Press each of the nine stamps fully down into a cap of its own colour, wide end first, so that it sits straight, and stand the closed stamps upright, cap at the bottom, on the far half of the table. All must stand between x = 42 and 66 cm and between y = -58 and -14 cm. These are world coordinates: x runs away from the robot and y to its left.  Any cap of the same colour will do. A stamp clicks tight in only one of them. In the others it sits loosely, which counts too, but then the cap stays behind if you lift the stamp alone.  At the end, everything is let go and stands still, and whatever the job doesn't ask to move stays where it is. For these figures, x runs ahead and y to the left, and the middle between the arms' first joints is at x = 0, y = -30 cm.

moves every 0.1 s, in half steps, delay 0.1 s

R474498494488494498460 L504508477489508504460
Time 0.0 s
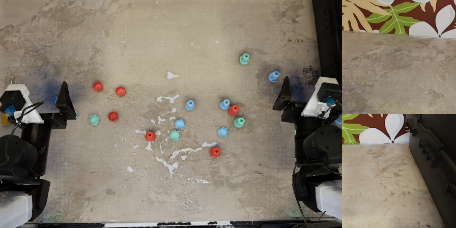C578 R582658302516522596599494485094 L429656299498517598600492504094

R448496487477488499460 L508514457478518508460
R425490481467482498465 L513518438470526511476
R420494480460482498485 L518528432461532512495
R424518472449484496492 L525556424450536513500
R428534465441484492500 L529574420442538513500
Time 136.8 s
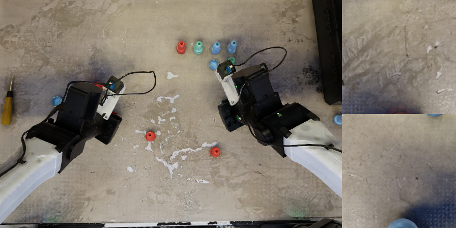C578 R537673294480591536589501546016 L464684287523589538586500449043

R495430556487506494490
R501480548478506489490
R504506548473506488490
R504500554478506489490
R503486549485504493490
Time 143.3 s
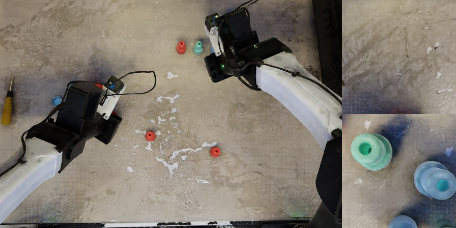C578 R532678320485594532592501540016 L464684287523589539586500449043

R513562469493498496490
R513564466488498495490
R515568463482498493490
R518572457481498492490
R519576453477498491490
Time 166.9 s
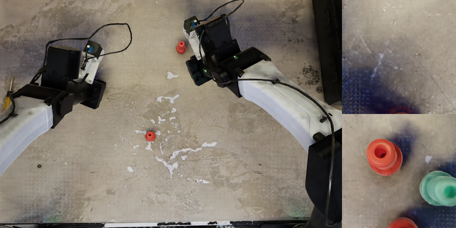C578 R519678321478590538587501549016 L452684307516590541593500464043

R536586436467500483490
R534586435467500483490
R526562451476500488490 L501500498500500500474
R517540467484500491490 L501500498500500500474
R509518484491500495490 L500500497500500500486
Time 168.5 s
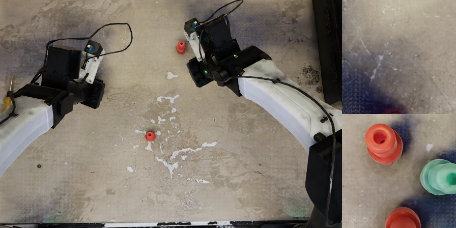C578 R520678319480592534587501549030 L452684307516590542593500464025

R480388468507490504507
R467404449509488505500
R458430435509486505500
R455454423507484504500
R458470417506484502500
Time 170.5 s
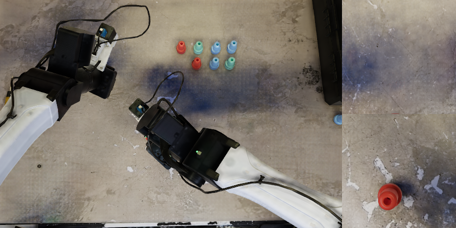C578 R496668270470592524566502575039 L464668311520588544591501457025

R484488500512502510500 L579518515490504502490
R486490504511504509500 L578518513492504504490
R488490505511504509500 L580512520493504502490
R487492502509504508500 L581510519495504503490
R490496502508504506500 L580512520495504503490
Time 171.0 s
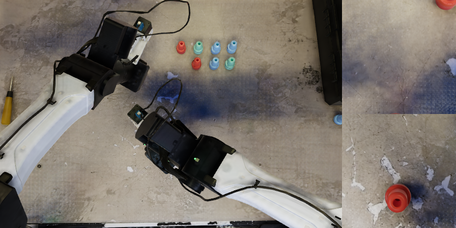C578 R494671268469592525566502575039 L483668315523588541587500451025

R490492505508504506500 L577512521495504503490
R492492506509504505500 L577510523496504502490
R492490506507504504500 L572508524496504502490
R495490506507504504500 L569514524499504502490
R495492506507504504500 L565524526499504502490
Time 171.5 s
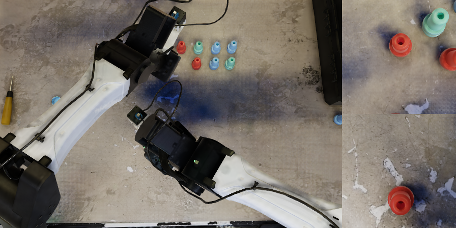C578 R494671268468591526566502575039 L500667321527587542584500446025

R495492506507502504500 L552534525499504502490
R496492505507502504500 L542538525500504500490
R496492505506502502500 L522552511496500502490
R496492505506502502500 L513554503495500503490
R496490505506502502500 L510552501495500503490
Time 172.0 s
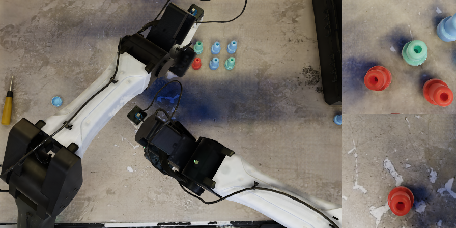C578 R494671268467591526566502575039 L508671325528587541582500443025

R496490505506502502500 L508546499495500503490
R496490505506502502500 L505546497495500503490
R496490505506502502500 L505546494493500505490
R496490505506502502500 L504546493493500505490
R496490505505502504500 L502550488493500505490
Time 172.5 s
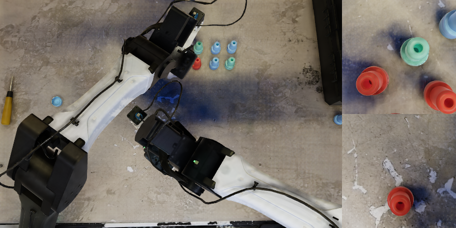C578 R494671268468591526566502575039 L509675325528587540582500443025

R496490505505502504500 L501550490493498505490
R497492503 L499550489492498506490
R497492503 L499546492493498505490
R499494502 L501542493493498505490
R499492502 L500538494495498503490
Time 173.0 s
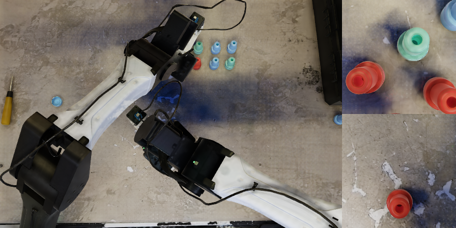C578 R493671269467590528566501575039 L509678324527588539582500443025

R499494502 L500536494495498503490
R500494500 L500534494495498503490
R499494502 L500534494495498503490
R500494500 L500534494495498503490
R500494500 L500534494495498503490
R500494500 L500534494495498503490
R500494500 L500534494495498503490
R497492500 L500530494495500503490
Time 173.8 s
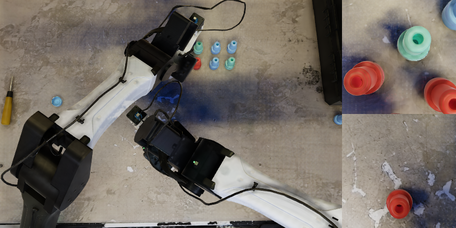C578 R493671269467590528566501575039 L509679324526589538582500443025

R499492502 L500520494
R497492500 L500506497
R499492502
R499492502
R499492502
R499492502
R499492502
R499492502
R499492502
R499492502
R499492502
R500492500
R500494500
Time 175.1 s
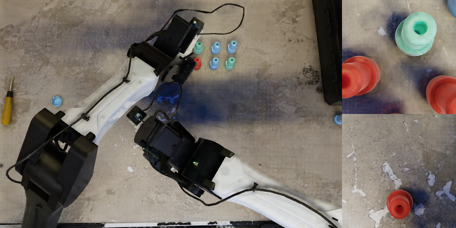C578 R493671269467590528567501574039 L508683323525590536582500443025

hold
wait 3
R492514504 L500504500
R486526507 L500510500
R482534509 L500514500
R488536505 L502510501
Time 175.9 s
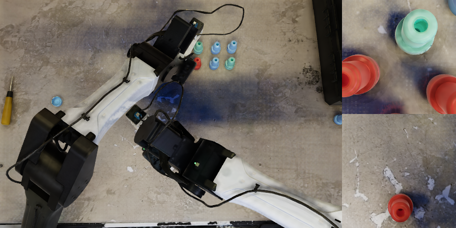C578 R492670269465589530567501574039 L508683322525590536582500443025

R490542505 L503506503501500498514
R492538506 L503504505503500500513
R492540506 L502504504500500500509
R492540506 L502504504
R494540508 L500506503
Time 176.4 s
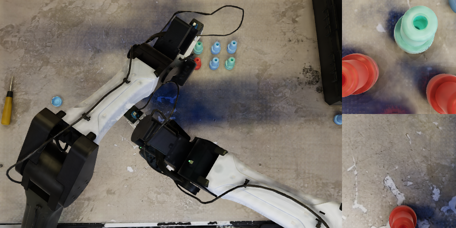C578 R490673270465589530567501574039 L508684322525590536582500443037

R494538508 L502504504
R494536508 L502504504
R495530506 L500504503
R498526506 L502504504
R499522504 L502504504
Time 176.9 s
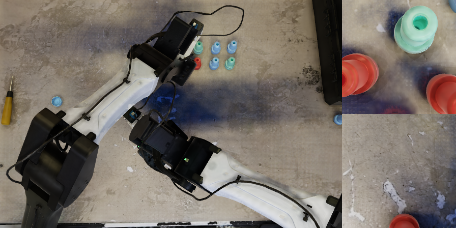C578 R489676271465589530567501574039 L508684322525590536582500443037

R500522503 L500506503
R500522503 L502504504
R500522503 L502504504
R502522504 L502504504
R500522503 L502504504
R500522503 L502504504
R500522503 L502504504
R500522503 L500504503
R502522504
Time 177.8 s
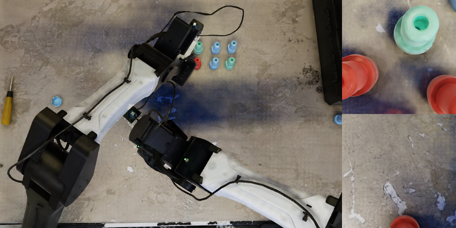C578 R489676271465589530567501574039 L508684322525590536582500443037

R500518503
R499508504
R497502503
R497500503
R497500503
R499502504
R499500504
R499502504
R497502503
R497502503
R497502503
R499502504
R499500504
R497502503500500500469 L498472496
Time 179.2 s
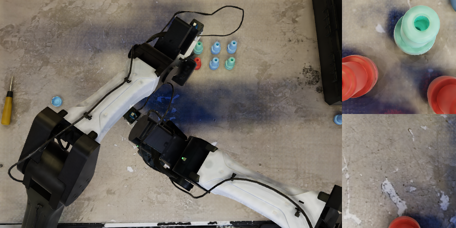C578 R489679271466590529567501574039 L508685322525590536582500443037

R497502503500500500469 L495444490
R497502503500500500484 L480420483503496500507
R497500503500500500493 L470398477504494498507
R497500503500500500493 L465386476505492497500
R497500503500500500493 L443404478505490497500
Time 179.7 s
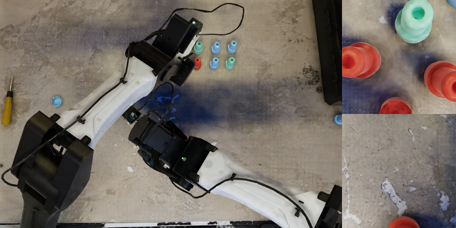C578 R489679271466590529567501574017 L507678320524591535582500443043

L422438478503488500500
L403470478499486502500
L398478484499486502500
L403472488503488500500
L411462490505490497500
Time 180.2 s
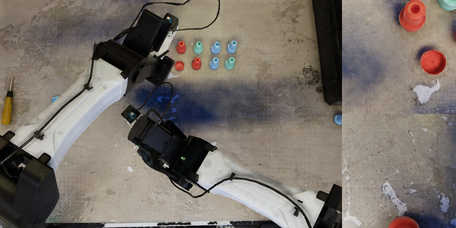C578 R489679271466590529567501574017 L492671317520591535587500450043

R500482500 L416458494510492495500
R501464498 L417458496510492495500
R501448498 L420464493510494495500
R507430504498502499490 L423470479508496496500
R515416507497504497490 L426476466508496496500
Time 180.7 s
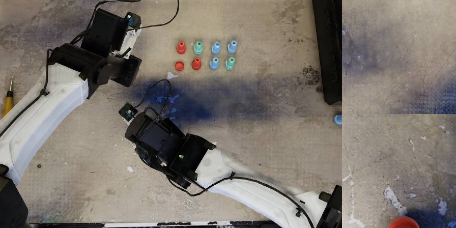C578 R488676272467590529567501574017 L473669315516591537591501459043

R519402511497506497490 L428478458507496495500
R522422508497506497490 L454476471508498494500
R533446523495508496490 L454478471510498495500
R546470539492510494490 L450482466510498495500
R552474557491512492490 L436488451507496495500
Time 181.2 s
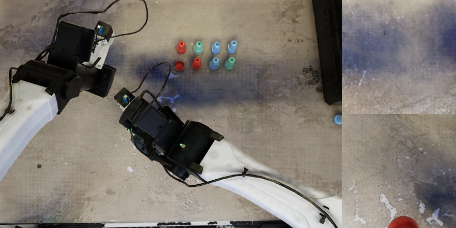C578 R488664277468590530570501572016 L459668308514591538593501464043

R537482539492506494490 L453482468510498495500
R533496536491502492490 L455482470510498495500
R536510535488500490490 L453486466510498495500
R537510549486502491490 L441492452507496495500
R533506538490502494490 L453488466508498496500
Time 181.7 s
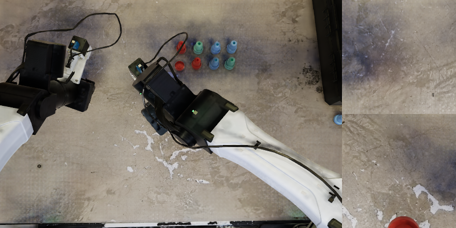C578 R495660290473591530576501565016 L447669300512591539595501469043

R536504538490502494490 L459488468508498496500
R535502540488502492490 L460492464508500496500
R531502550488502492490 L452496454505500497500
R538498561490504494490 L446496462507498498500
R543496560490504494490 L454496471507498498500
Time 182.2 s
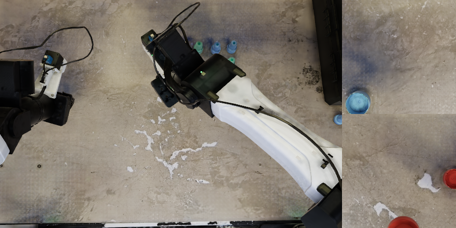C578 R501660304477593530580500560016 L435669293510591541597501475043

R535494545488502495490 L468500476505502497500
R526496540488502495490 L472506487505502497500
R523500538488500495490 L475512495505502497500
R517510533490500497490 L482518503507502498500
R512516523490500497490 L489524509505504497500
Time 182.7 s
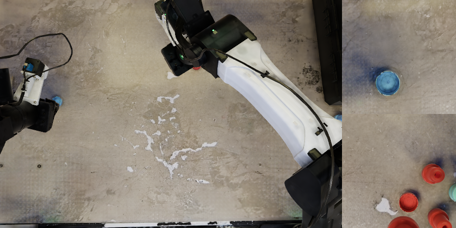C578 R506658319480593530584500554016 L427670290508590542598501478043

R510532503488498495490 L497526510505506497500
R504536493488498495490 L499522507504504495500
R503538484488496495490 L502514504505504497500
R503532484490496497490 L503508503505504497500
R503530484491496498490 L504508501
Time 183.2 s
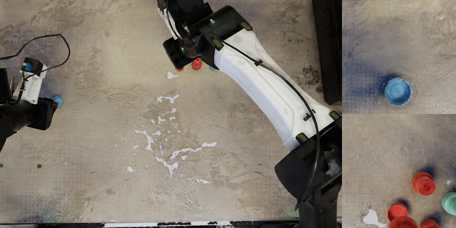C578 R507662323483594528585500553016 L425674292509590543598501478043

R504530483491496498490 L504508498
R504534483491496498490 L504508495
R503534484491496498490 L505506494
R502534486491496498490 L504506493
R500532487491496498490 L504506493
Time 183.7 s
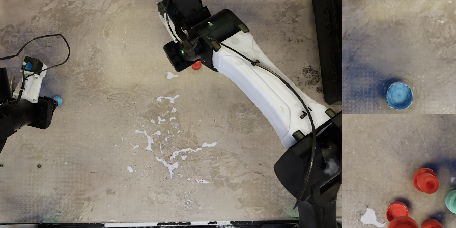C578 R508666322484595526585500553016 L425674293509589544597502478043

R502526486493496499490 L505506494
R502522486493496499490 L506506492
R502516486493496499490 L506506492
R500512487494496500490 L506506492
R500512487494496500490 L506506492
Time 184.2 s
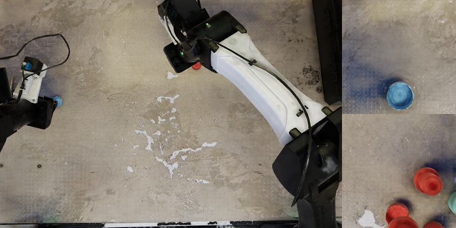C578 R508668322485596525585500553016 L424674293509589544597502478043

R500512487494496500490 L506506492
R500512487494496500490 L504504495
R500512487494496500490
R500510487494496500490 L500494503
R501504493 L500494503
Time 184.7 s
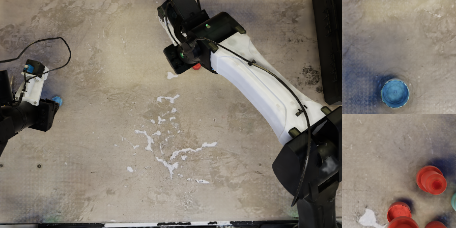C578 R508669321484596524584500554016 L425675292510590543597500477043

R501500496 L500496500
L500496500
L500496500
L500496500
L500496500
L500496500
L499494502
L499494502
L499494502
L499494502
L499494502
L499494502
L500494503
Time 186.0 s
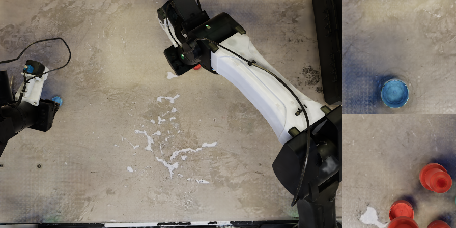C578 R508670320484596523584501555016 L425675291511589543597500476043

L502496501
hold
hold
R497506500 L499518510
R495514503 L499536520
R496522502 L501548524
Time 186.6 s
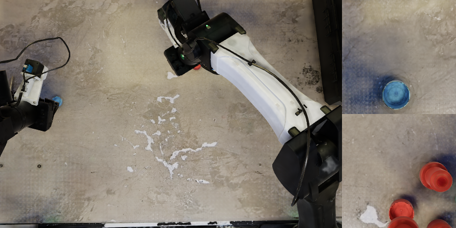C578 R508670320484596522584501555016 L425675292511589545597500476043

R496528505 L503556524
R497532500500500500490 L504548519
R497528503 L504536519
R495528503500500500490 L504526514
R497528503 L505520507
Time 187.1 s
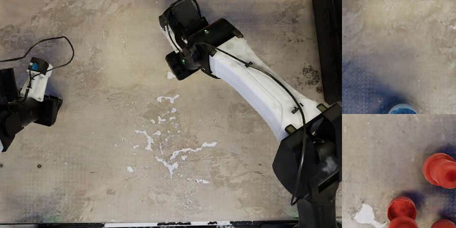C578 R509675318486597520584501555016 L425682296511589545597500476043

R495526506 L504518501
R495532506 L504518498
R494528508 L505518497493498499500
R494528508503500500490 L504520495493498499500
R492526509503500500490 L504520495493498499500
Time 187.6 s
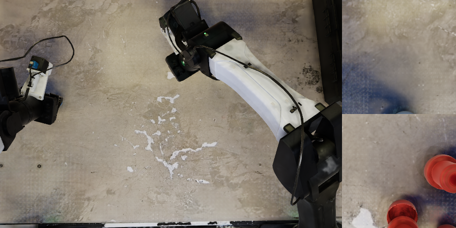C578 R509676319485597521584501555016 L425682297511588546597501476043

R491526511504500501490 L504520495493498499500
R490526512 L504520495493498499500
R489524517506500502490 L504518495493498499500
R489524517506500502490 L505514497
R490522515506500502490 L503506500
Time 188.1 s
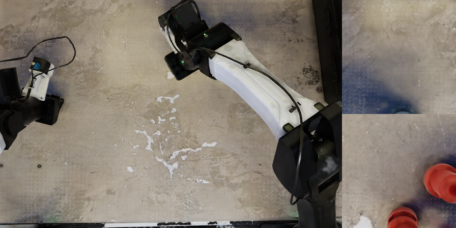C578 R508676320483596523584501555016 L425684297511589544597500476043

R492522509507500504490
R494522508509500505490
R497522500509500505490
R502526494507500504490
R506536487506500502490
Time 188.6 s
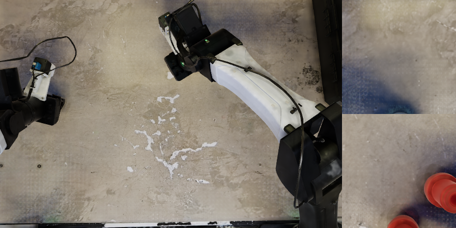C578 R507677321480594528584501555016 L425684297511589544597499476043

R512542479504500501490
R517552470498500499490
R523558464492500494490
R524564460486500491490
R525564458483500489490
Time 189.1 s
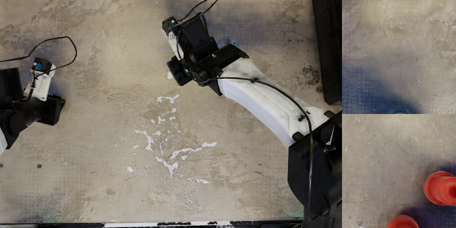C578 R508678320475590536583501555016 L425684296511589544597500477043

R527570455480500486490
R530574452476500485490
R531578448475500484490
R534582445471500481490
R536586442470500480490
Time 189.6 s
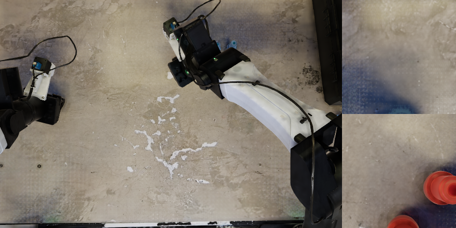C578 R508678320474589538583501555016 L425684297510589544597500477043

R537590437468500479490
R537590437468500479490
R537590437468500479490
R539590439468500479490
R539590439468500479490
R537590437468500479490
R537590437468500479490
R537590437468500479490
R539590439468500479490
R529566454476500485490 L500500500500502500473
R519542469485500490490 L500500500500502500473
R509518484491500495490 L500474500500502500486
